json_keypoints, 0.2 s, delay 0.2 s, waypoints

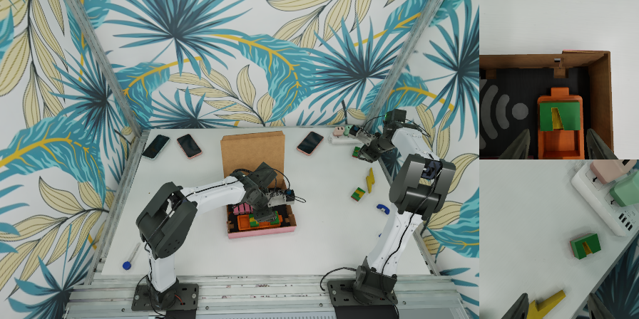R 491 -448 111, 44 4 -90, 65 -70 29, 53. L 248 -42 78, 3 -47 -88, -100 -8 1, 53. Camera -128 65 859, 62 0 -78, -2 -100 -2
{"right": {"points": [438.1, -452.6, 218.4, 466.7, -422.4, 100.0, 514.6, -473.6, 121.2]}, "left": {"points": [244.6, 14.0, 184.2, 211.7, -45.1, 78.7, 284.2, -39.3, 77.9]}}

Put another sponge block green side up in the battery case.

{"right": {"points": [485.8, -479.2, 200.4, 507.2, -451.9, 79.1, 565.5, -497.1, 104.2]}, "left": {"points": [243.8, 12.8, 192.5, 211.4, -49.1, 88.6, 283.1, -43.9, 88.0]}}
